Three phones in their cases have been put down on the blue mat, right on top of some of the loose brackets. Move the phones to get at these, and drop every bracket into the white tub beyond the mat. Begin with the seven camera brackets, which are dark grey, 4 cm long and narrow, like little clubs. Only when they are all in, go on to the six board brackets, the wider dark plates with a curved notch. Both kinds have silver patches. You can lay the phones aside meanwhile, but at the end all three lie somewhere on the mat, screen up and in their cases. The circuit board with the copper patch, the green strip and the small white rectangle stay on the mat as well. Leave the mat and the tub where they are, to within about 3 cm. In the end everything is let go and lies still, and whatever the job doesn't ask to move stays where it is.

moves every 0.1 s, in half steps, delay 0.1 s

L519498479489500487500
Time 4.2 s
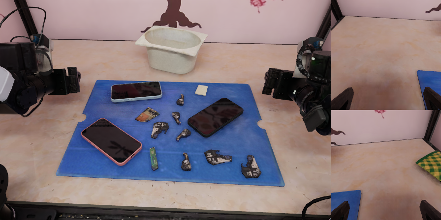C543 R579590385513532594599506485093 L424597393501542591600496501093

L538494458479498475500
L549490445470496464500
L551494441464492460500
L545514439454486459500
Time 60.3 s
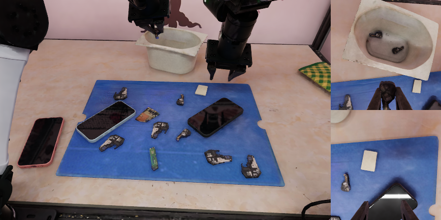C543 R532592382500597526599504486041 L495571413523584549597481487017

R426526498500516492500 L546518598528520490490
R430526496500514492500 L545522594528518490490
R432530494502512492500 L545530592529516488490
R434532496502512492500 L545534592531516488490
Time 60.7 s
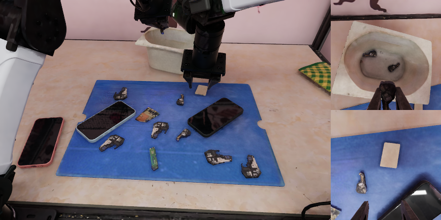C543 R519599381504597523598500482041 L499574425529578555595479478016

R442532497504508494500 L538526572527512488490
R452532499504504494500 L531520552520510491490
R472518502504504496500 L524516537516508493490
R484502509508504498500 L522520531512506495490
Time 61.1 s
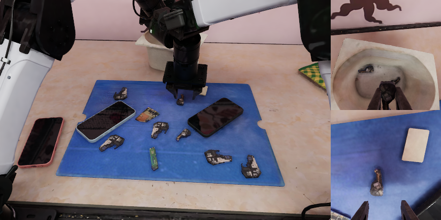C543 R511606378507598520598497481041 L502578433534572560594478473017

R491490513508504500500 L517522525510504495520
R493486512508502500500 L515526521506504498520
R493486510508502500500 L513524517506504498517
R493486510508502500500 L513520517506504498500
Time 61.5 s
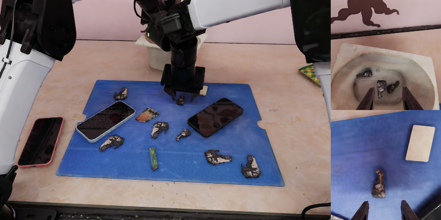C543 R510607379507598520598497480041 L503578434536570562593478471035

R494490508506500500500 L511518517506502498500
R494492504 L511518515
R496496502 L490502501500500500500
L469484482496498502500
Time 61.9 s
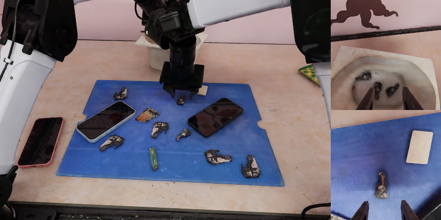C543 R509606380508597523598497479041 L503579435536569563593478470035

L444470463494496502500
L429448452494492502500
L429418450500492500500
L454408467506494498500
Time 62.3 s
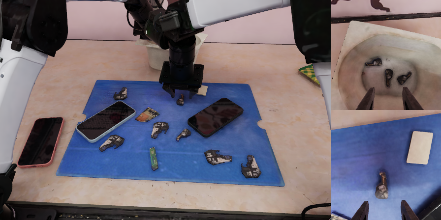C543 R509606380508597523598497479041 L495586430531576557595480475035

L462428466504496498500
L466454466500496500500
L462472464496496502500
L464466470
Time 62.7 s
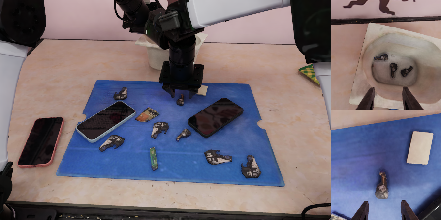C543 R509605380508597523598497479041 L489580426530576558595480477035

L470456474500496500500
L477452475
L483452479
L481458475502498500500
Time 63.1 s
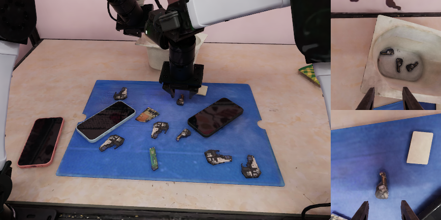C543 R509605380508597523598497479041 L484581424528577557596480479035

L479460477
L481458479502498500500
L485458483
L489458485
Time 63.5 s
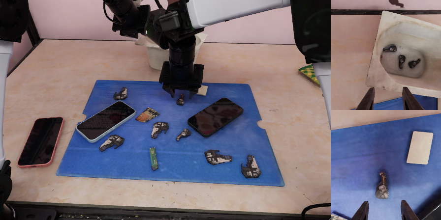C543 R509605380508597523598497479041 L482581423527578556596481480035

L493460484
L493460484
L493460486
L493460486
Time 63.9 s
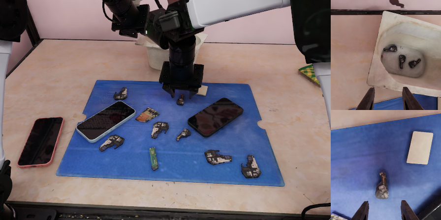C543 R509605380508597523598497479041 L482580422527578556596481480035

L495464488
L498478492
L498496496
L500510498
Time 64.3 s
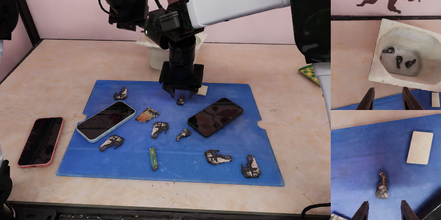C543 R509605380508597523598497479041 L481574421528576558596480480035

L500510500
L500508502
L502508502
L502508502
L502508502
L502506502
L502506502
L502506502
L502506502
L502506502
L502506502
L502506502
L502506502
L502504502
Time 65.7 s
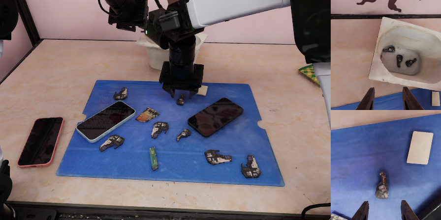C543 R509605380508597523598497479041 L481575420528577557596480480035

hold
hold
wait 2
R498516500500498500500
R496532500500494500500
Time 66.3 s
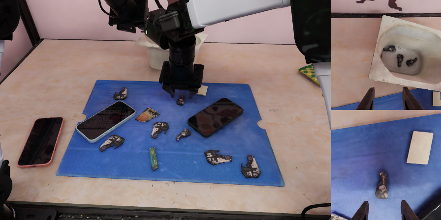C543 R509605380508597523598497479041 L481575420528577557596481480035

R498544498500494498500
R502558494498494496500
R505560490496496494500
R507558490496496494500
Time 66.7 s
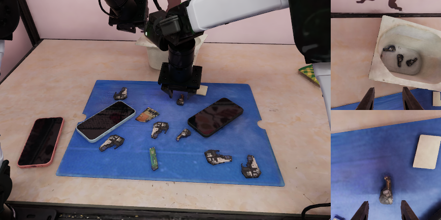C543 R508608381505596526598500481041 L481575420528577557596481480035

R507550488496498494500
R507544486496498494500
R509544481496498494500
R513546475494498494500
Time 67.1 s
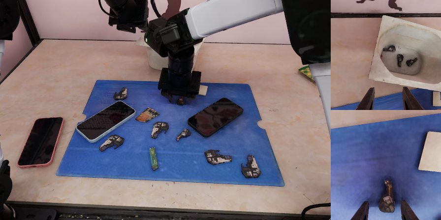C543 R508611381505596526598500481041 L481575420528577557596480480035

R516548473494498494494
R516548469494498494494
R516548471492498494487
R512548471490498495490
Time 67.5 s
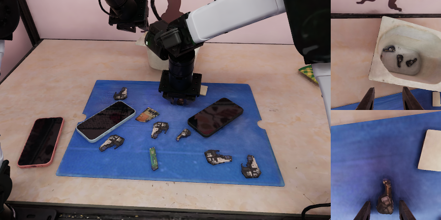C543 R508612381506596529598500481034 L481575421528577557596480480035

R511550473488498497485
R508550471488498497490
R508552471488498497477
R508552469486498497482
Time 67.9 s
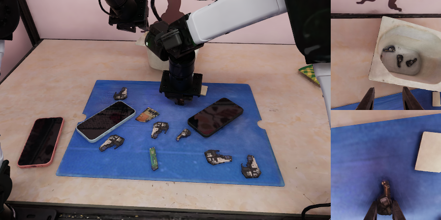C543 R509612381507595530598499481017 L481575421528577557596480480035

R505524480486498497484
R501494490486498497484
R499466490486498497484
R506442492488498497490
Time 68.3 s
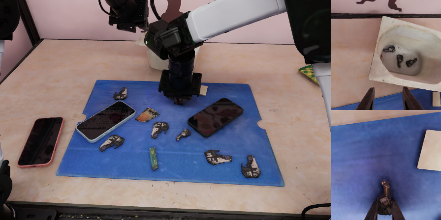C543 R508610381505596528598500482017 L481575421528577557596480480035

R513454487490498495490
R519470481490500493490
R517482481492500492490
R513486485496500494490
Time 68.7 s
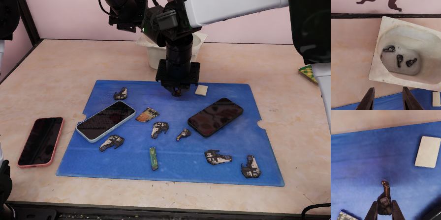C543 R507604381505597525598499482017 L481575421528577557596480480035

R512488491
R512492493
R512490495
R510490495
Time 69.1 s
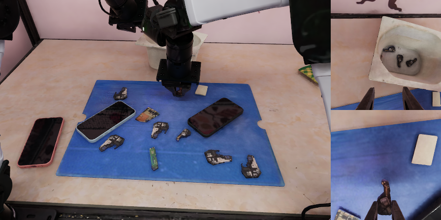C543 R507604380506597524598498482017 L481575421528577557596480480035

R510490495
R506490498
R504490500
R504494500
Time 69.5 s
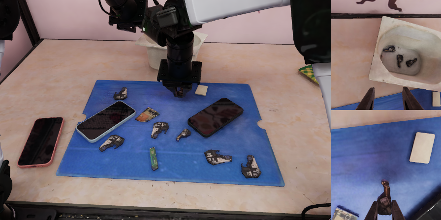C543 R508603380507597523598497482017 L481575421528577557596480480035

hold
hold
R502504500
R502504500
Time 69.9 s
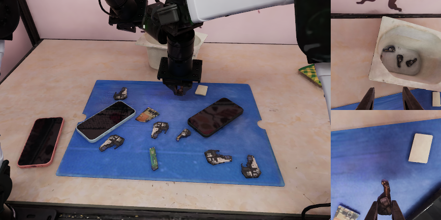C543 R508602380507597524598497482017 L481575421528577557596480480035

R502504500
R502504500
R502504500
R502504500
R502504498
R500504498
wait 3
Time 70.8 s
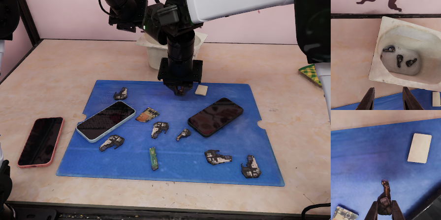C543 R508602380507597524598497482017 L481575421528577557596480480035

R499476514502496504490 L483500475496498502500
R498448528506492508490 L465502450490498505500
R496424540511490511490 L450502427486496505500
R493404554515488515490 L447492411486498507507
R491398559517484519490 L449488405486500507507
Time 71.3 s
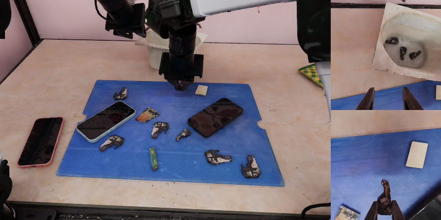C543 R509598383506596526599498485017 L478578415526580554596481481037

R489402559517482519490 L454496400484500507500
R490414563517480519490 L466514396480504509500
R486422569519478519490 L476526391477508511500
R484426573521478519490 L484530389475510513500
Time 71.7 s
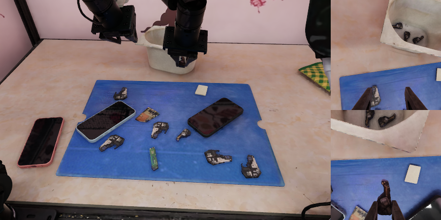C543 R509585393497594535599507491017 L472577403524584549597483483042

R483440583523478519490 L496532386475514515500
R477454595525478517490 L506534386473518516500
R476470604527478516490 L508536385473518516500
R472498608527478514490 L510540389473520518500
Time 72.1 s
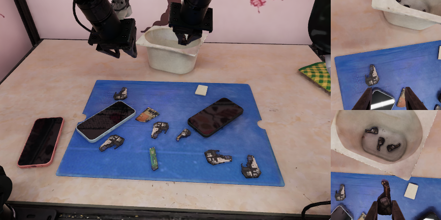C543 R509574404488588545599514500017 L474581389523589539596485478042

R472516608525480513490 L512542389473522518500
R470518612527480513490 L516542391473524520500
R470518608527482514490 L520542395473526520500
R472516602527484514490 L522544399473526522500
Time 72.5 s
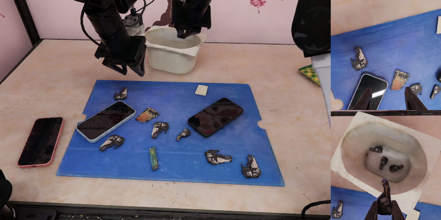C543 R509577417482584552598516507017 L480586376521594528594488468042

R473518596527486513490 L523548403473526522500
R472512580523488513490 L525556406471526526500
R474508564519490511490 L527564410472526528500
R475500546515492511519 L533562418474528528500
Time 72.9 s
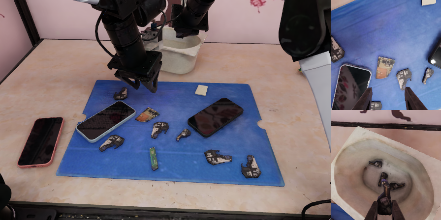C543 R508581427479580557598517512017 L488591364518597517589491456042

R476492537513492509519 L538550426477528525500
R497474518508496508517 L542542435479526525500
R516460501504498508500 L543542439479524525500
R541462482500502506500 L543544443481524525500
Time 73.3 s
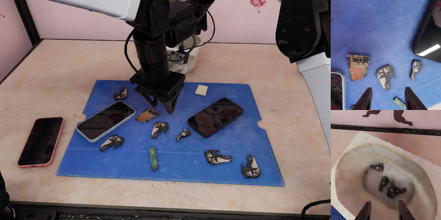C543 R508581429478578558597518514035 L499598355513599508582494444042

R560460465498504504500 L541544448481522525500
R560450461500504504500 L535540452483520525500
R537444478504502506500 L516530461485514523500
R527456482504500506500 L488522467487508521500
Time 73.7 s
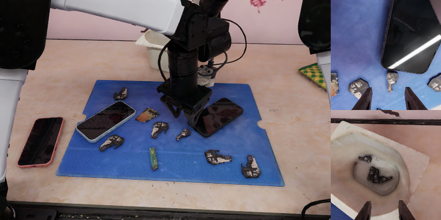C543 R518580423482581555598516509035 L512604350508600503576496435042

R523476483502500506500 L470514472489504519500
R525490479498500504500 L467510476491502517500
R523484487 L469510480491502517500
R516474493504500506500 L469510482491502517500
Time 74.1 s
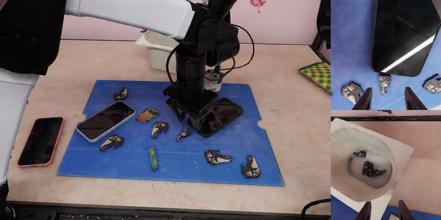C543 R523579419484583554599515506035 L514605348506600501574496433042

R510472493504500508500 L469512482491502517500
R506472496504498508500 L469514480491502517500
R508476496504498506500 L469516480491502517500
R510480495502500506500 L471514482493502514500
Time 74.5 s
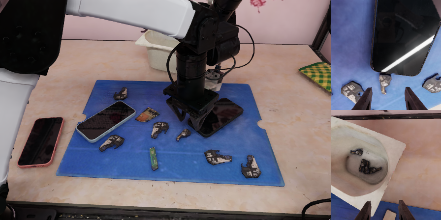C543 R526578417484583553599515505035 L513605348505600501574497433042

R510482493502500506500 L479510485495502510500
R504480498504498506500 L485506491496502506500
R498478500504498508500 L490506493
R494478504506498508500 L494506496
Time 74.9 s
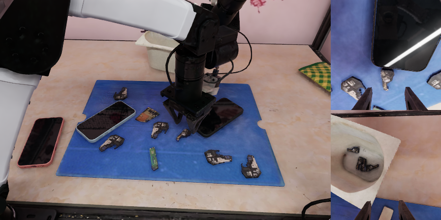C543 R528578416485584552599515504035 L511605347501600498574498433042

R494478506506498508500 L496504498
R494478506506498508500
R494476506506498508500
R494478506506498506500
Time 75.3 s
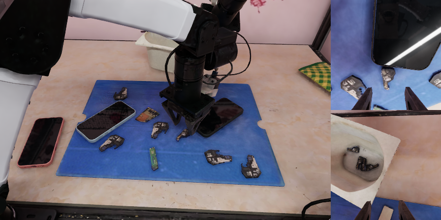C543 R528578415485584552599515504035 L510606346500600498574498432042

R494482508506498506500
R494490508
R496496506
R498498504
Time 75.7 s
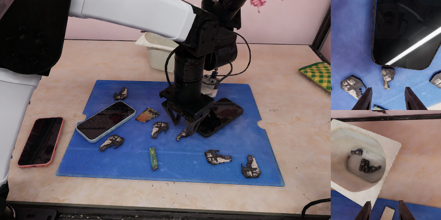C543 R528575416483582554598517505035 L510606346500600497574498432042

hold
hold
hold
L498516500
L496532498500502500500
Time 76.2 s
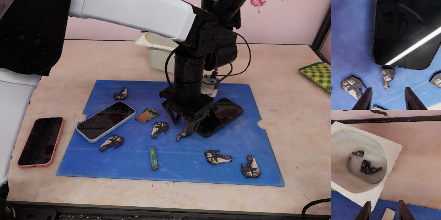C543 R528575417482582555598518505035 L510606346500600497574498432042

L496540500
L504540504
L508532508
L508526506
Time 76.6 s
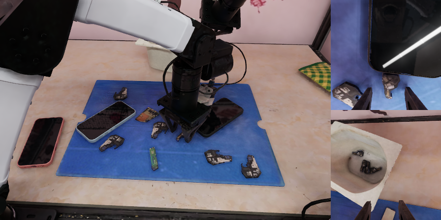C543 R528575417482582555598518505035 L508612345498600496573499432042

L508518506
L506522506
L506528504
L504532504
L502536502502500498494
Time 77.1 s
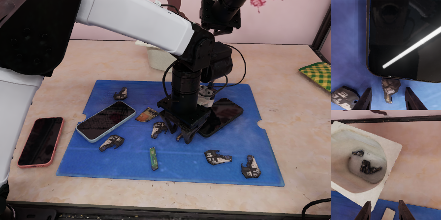C543 R528575417482582555598518505035 L508613345499600497573499432042

L500542502502500498494
L500542502502500500487
L500542500500500500490
L500542498498500502485
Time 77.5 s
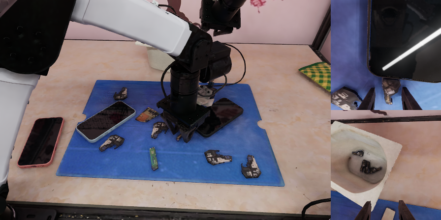C543 R528575416482582555598518505035 L509613346501600498573498432030

L498542498498500502490
L498544496498500504477
L496544496496500504481
L498516498496500504488
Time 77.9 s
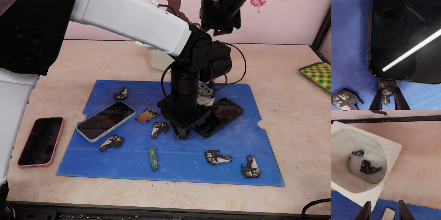C543 R528575416482582555598518505035 L509613346502600499573498432013

L502486500496500504488
L502458500496500504488
L504430500
L502430500
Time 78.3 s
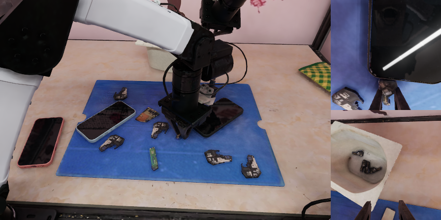C543 R528575416482582555598518505035 L510611346500600498573499432013

L498442498
L494462494
L498468496
L504470502
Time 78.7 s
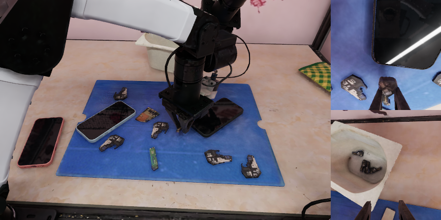C543 R528575416482582555598518505035 L509607346498600497573499431013

L506470504504500494490
L508470506504500494490
L508470504504500494490
L508472504504500494490
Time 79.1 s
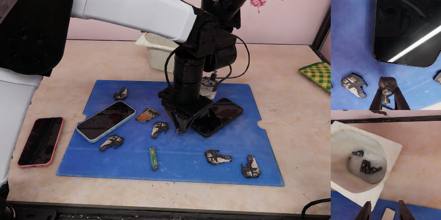C543 R528575416482582555598518505035 L509606346497600496573499431013

L506476504504500494490
L504482502
L502488502
hold
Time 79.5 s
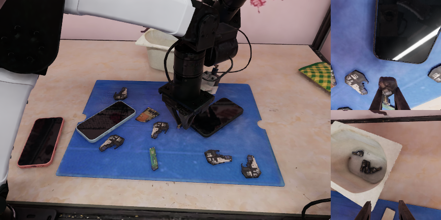C543 R528575416482582555598518505035 L510603346500600498573499431013

hold
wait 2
R521502485494510502500 L499486526502494496490
R544500469488520505500 L497472552506488492490
R562498458484526507500 L498458570507486488490
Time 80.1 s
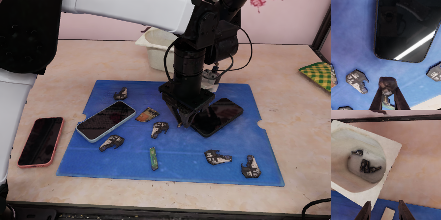C543 R529576416483583554598518504035 L510601347501600499573498432013

R566492454483532511540 L491458583509482485490
R559494451481534511540 L487462583511482485490
R551504449479534511539 L488464579511484485490
R545514445477534511518 L495462582513486483490
